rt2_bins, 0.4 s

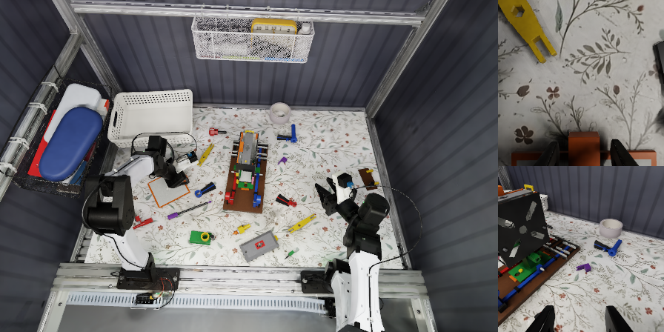R 271 -263 200, 84 48 -25, 49 -87 -1, 42. L 371 236 21, 21 -36 -91, -85 -52 1, 43. Camera -100 -15 981, 48 -1 -88, 2 -100 2

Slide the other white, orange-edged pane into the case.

0 128 128 128 128 128 128 138 128 128 128 128 128 128 138
